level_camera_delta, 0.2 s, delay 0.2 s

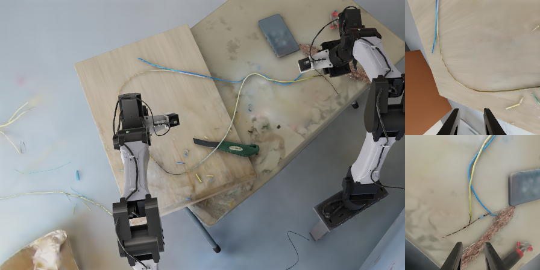R 363 1325 778, -23 94 23, -25 -29 93, 26. L -182 1302 592, -6 80 60, 13 60 -79, 29. Camera 1415, 0 92 39, 100 0 0

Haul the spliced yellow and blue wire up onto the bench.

R519396450497498501501 L492414431499504501501
